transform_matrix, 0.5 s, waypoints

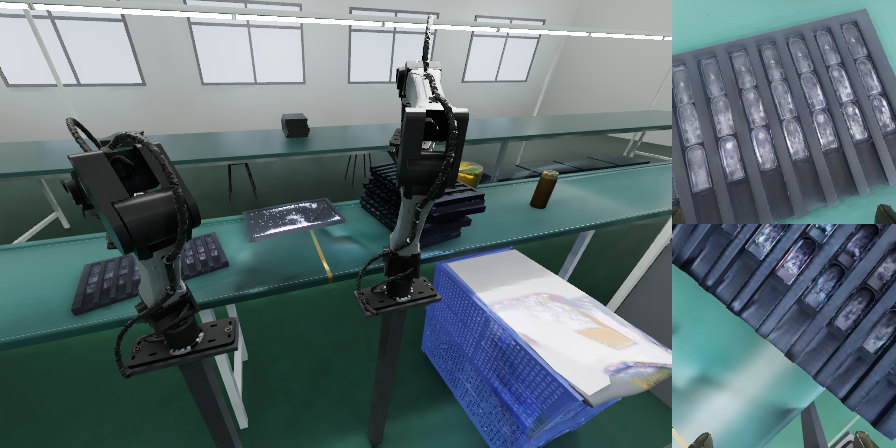R 211 -364 282, 34 -27 -90, -69 -72 -4, 69. L 242 340 129, 57 -5 -82, -2 -100 4, 92. Camera -446 49 509, 83 -25 -50, -28 -96 0
right matrix: 0.643 -0.688 0.336 0.211 -0.636 -0.725 -0.266 -0.364 0.427 -0.043 -0.903 0.282; gripper: 0.069
left matrix: 0.818 -0.016 0.575 0.242 0.012 -0.999 -0.046 0.340 0.575 0.045 -0.817 0.129; gripper: 0.092

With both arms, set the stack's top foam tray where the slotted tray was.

right matrix: 0.233 -0.964 0.131 0.163 -0.883 -0.266 -0.386 -0.413 0.407 -0.026 -0.913 0.264
left matrix: 0.616 -0.389 0.685 0.292 -0.207 -0.919 -0.336 0.152 0.761 0.065 -0.646 0.173; gripper: 0.093
